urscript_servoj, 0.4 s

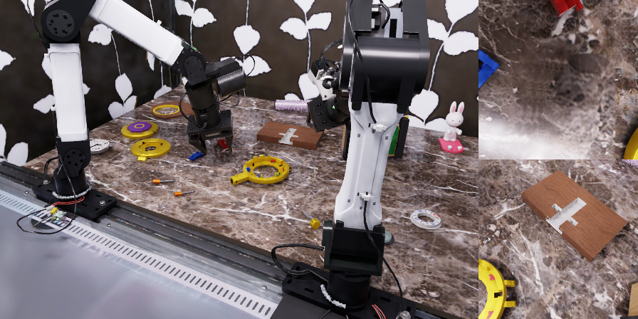R joints 18 85 49 -4 -24 -25, 366 -118 140, 54 59 -59, 77 -63 9, 47. L joints -41 94 58 -38 -12 -68, 276 105 54, 31 -2 -95, 44 -88 16, 59. Camera -500 -400 527, 76 44 -48, 49 -87 -1
servoj([0.3088, 1.4895, 0.8528, -0.0651, -0.4104, -0.4421]) # right
rq_move(127) # right
servoj([-0.7181, 1.6442, 1.0180, -0.6594, -0.2073, -1.1795]) # left
rq_move(95) # left

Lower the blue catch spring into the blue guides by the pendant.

rq_move(126) # right
servoj([-0.5998, 1.6851, 1.0951, -0.8441, -0.1235, -1.4277]) # left
rq_move(92) # left
